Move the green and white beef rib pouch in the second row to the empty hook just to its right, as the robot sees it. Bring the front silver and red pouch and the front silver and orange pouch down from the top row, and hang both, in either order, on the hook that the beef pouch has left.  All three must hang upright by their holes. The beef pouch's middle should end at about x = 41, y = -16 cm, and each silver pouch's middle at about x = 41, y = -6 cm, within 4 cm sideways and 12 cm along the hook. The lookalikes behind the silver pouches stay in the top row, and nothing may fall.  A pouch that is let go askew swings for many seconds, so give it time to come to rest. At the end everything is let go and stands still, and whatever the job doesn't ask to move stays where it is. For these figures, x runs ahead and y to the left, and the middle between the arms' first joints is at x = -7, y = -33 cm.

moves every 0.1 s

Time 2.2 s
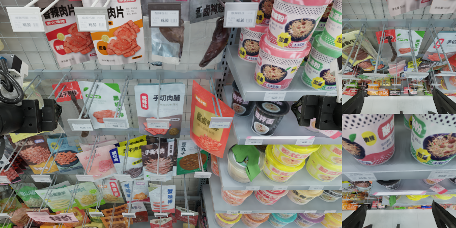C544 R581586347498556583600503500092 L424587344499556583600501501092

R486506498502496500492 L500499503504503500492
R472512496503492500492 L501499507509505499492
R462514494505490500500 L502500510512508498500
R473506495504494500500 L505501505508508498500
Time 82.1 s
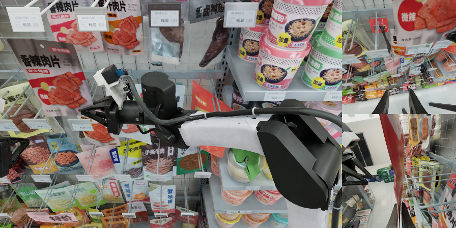C544 R446592347400501506506514599004 L418595328514554583599499483025

R519512480497501498498
R511525486497502497498
R505537492497504497498
R503549495496505495498
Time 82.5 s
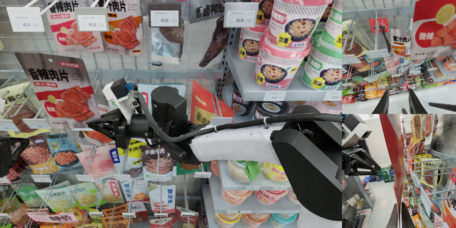C544 R451597340400501508508515599004 L418595328514554583599499483025

R501554498496505494498
R500556501496505494498
R498563503496505493498
R497559504495504492498
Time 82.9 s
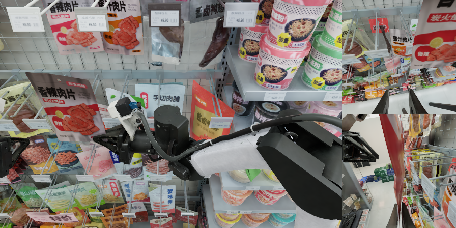C544 R452605338401500511511514598004 L418595328514554583599499483025

R497561505496502491498
R498559506497501493498
R498565506497501493498
R499560505496501492498
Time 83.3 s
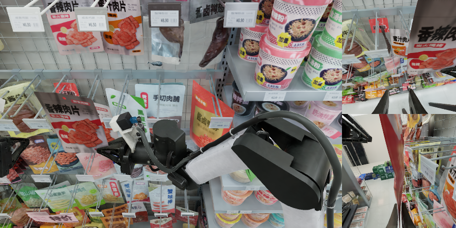C544 R451617339401503512513515598004 L418595328514554583599499483025

R500560506496501493498
R501558506497501494498
R501567506496501493498
R502561505496501492498
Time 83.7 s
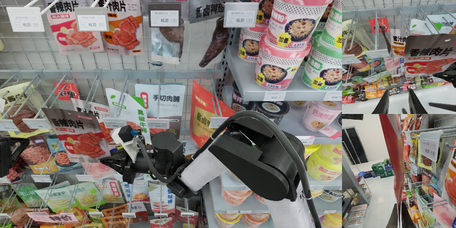C544 R451631339401506513513515598004 L418595328514554583599499483025

R503560505496501493498
R503558506497501494498
R504566507497501493498
R503570509496502494498
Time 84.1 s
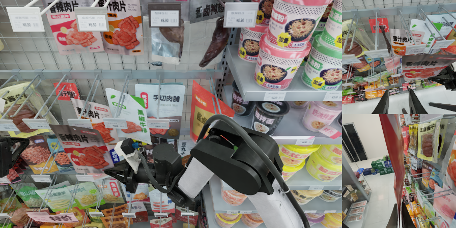C544 R451644339401508512514516598004 L418595328514554583599499483025

R502564511497503496498
R500553512498504497498
R502544517498504498498
R503537520499503500498
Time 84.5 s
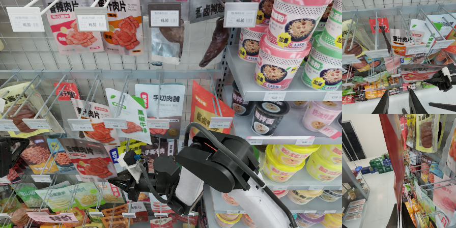C544 R451656340401508514515515598004 L418595328514554583599499483025

R505535521
R506532517497502498498
R507525516497500498498
R506519515497499499498
